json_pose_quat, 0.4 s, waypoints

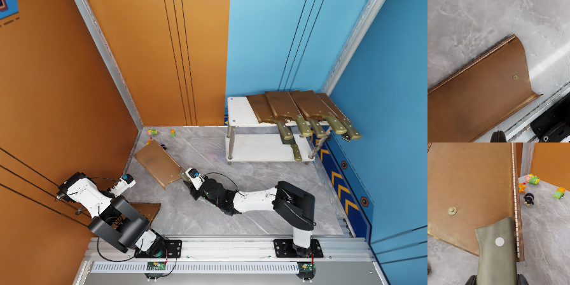R 253 180 156, 61 76 -24, 78 -63 1, 32. L 143 435 146, 18 -33 -93, -57 -80 17, 0. Camera -136 53 891, 64 1 -77, 0 -100 -1
{"right": {"position": [0.253, 0.180, 0.156], "rotation": [0.264, -0.710, -0.342, -0.556], "gripper": 0.032}, "left": {"position": [0.143, 0.435, 0.146], "rotation": [0.133, 0.940, -0.284, 0.135], "gripper": 0.000}}

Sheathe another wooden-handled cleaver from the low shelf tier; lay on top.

{"right": {"position": [0.281, 0.052, 0.293], "rotation": [0.156, -0.762, -0.191, -0.599], "gripper": 0.000}, "left": {"position": [0.141, 0.433, 0.147], "rotation": [0.131, 0.939, -0.289, 0.129]}}
